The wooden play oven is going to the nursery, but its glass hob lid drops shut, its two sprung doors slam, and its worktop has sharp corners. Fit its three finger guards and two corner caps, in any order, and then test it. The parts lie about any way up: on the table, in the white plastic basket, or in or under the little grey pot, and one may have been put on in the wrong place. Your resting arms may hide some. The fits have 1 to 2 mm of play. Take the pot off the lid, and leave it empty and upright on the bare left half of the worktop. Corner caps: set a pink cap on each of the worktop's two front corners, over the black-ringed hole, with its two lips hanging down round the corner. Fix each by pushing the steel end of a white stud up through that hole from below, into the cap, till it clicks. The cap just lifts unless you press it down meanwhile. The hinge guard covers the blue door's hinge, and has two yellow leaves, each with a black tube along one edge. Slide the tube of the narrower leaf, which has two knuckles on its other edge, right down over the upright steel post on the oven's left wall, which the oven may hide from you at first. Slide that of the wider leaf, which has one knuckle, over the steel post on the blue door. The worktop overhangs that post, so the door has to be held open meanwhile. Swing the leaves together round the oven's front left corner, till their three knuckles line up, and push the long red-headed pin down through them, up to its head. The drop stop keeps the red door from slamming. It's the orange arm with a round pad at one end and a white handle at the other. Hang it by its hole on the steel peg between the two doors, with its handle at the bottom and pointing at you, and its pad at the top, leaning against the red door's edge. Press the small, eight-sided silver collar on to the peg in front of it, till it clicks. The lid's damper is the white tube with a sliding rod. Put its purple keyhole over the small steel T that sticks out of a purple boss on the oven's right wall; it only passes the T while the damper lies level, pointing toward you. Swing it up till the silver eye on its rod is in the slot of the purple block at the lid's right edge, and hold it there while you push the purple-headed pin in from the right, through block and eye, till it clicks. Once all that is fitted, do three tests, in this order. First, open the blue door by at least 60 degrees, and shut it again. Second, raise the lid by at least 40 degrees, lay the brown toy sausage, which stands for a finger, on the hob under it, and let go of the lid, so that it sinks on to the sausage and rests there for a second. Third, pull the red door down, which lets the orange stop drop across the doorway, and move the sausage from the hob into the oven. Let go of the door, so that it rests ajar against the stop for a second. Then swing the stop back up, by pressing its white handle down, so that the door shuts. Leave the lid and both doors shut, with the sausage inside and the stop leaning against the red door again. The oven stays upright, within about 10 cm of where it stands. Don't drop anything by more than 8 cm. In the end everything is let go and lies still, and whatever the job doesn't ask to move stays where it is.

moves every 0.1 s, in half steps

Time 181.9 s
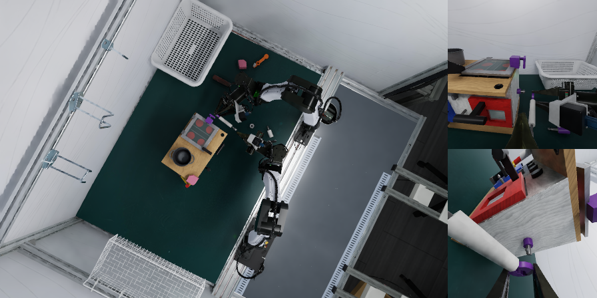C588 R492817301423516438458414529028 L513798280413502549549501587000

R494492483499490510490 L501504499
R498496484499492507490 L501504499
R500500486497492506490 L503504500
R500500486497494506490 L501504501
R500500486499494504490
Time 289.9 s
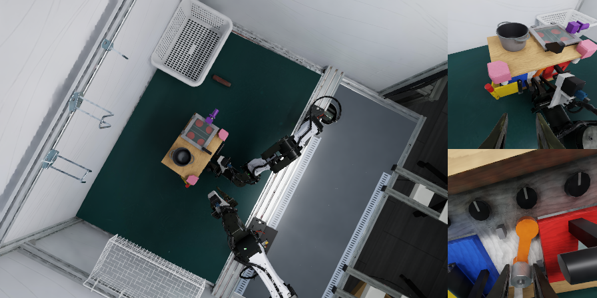C588 R481821256418500557555526579028 L489789222450551570581501558036

R553500476499508501500
R564502465499504501500
R567502462
R559500499503498497516
R553498540506496491516
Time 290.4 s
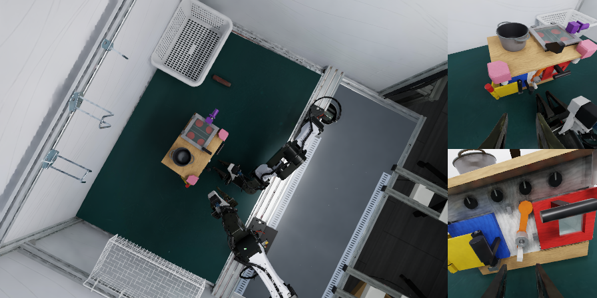C588 R493824249417500556554524581039 L489789222450551570581501558036

R561496589511494486509 L493494499503496503500
R564482615508494486500 L487488499504492504500
R564488626508490480500 L479492507511480508500
R563502625508486474500 L473496516519468512500
R553522624502480463500 L478518531526458514500
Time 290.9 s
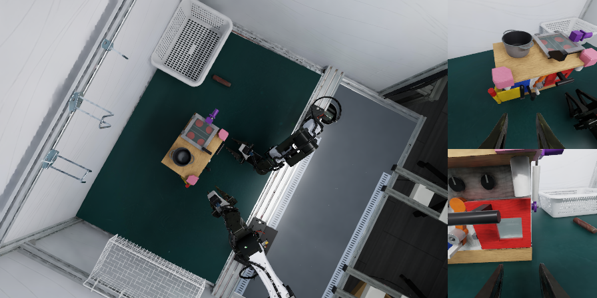C588 R508826274416509554555506584043 L488788223443545569577501563036

R545540624498478453500 L479536539530452512500
R529542620486478448500 L481556543528450511500
R517546611481478445500 L482560541528450511500
R510546596476478447500 L488556536524456509500
R510550588476476447500 L492552531520462508500
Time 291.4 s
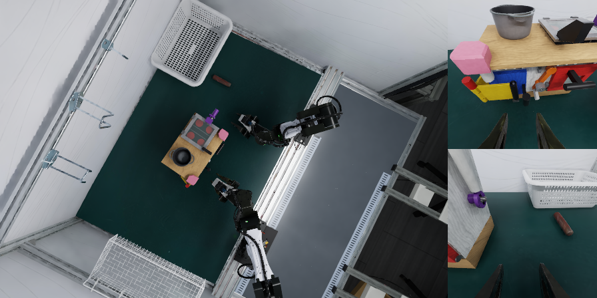C588 R513828302420534549553500585043 L489806234429540558564502577036

R514556578475474445500 L492534520516472507500
R515552576476474447500 L496532513509480506500
R510540576474476450500 L496522499504486504500
R504530579472476454500 L500516494500492503500
R503520583475480459500 L497512489499494501500
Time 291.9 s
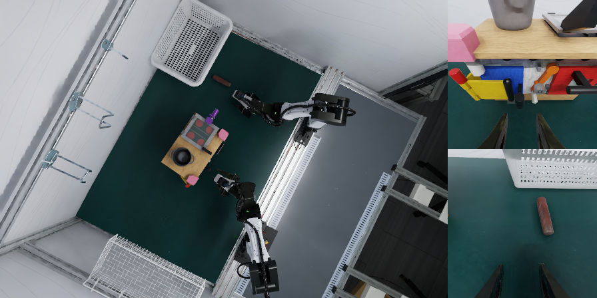C588 R514834326432561541550499586043 L489811238424536553558501582036

R503514583477484464500 L500510489
R498508568483488475500 L500514489
R497504555488494483500 L500514489
R499504524493492490500 L500514489
R500502506496492496500 L500514489
